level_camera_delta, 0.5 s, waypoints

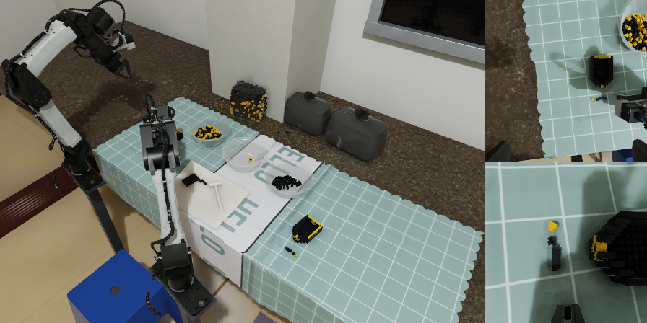R -326 883 1022, -33 79 51, 72 -14 68, 6. L -443 611 1126, 33 89 31, 71 -2 -70, 94. Camera 921, 0 69 73, 100 0 0

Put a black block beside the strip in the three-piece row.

R489503508501499506495 L500500500500500500500
